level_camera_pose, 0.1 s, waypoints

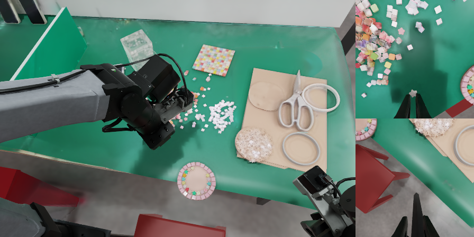R 199 468 30, -20 92 35, 88 0 48, 22. L -90 509 236, 15 98 13, 61 1 -79, 9. Camera 566, -9 87 48, 100 10 0
R550617257480592535588500548022 L477627309515598513561501421009

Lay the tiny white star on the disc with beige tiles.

R550617258480591535588501548023 L495626307513599510562500421000
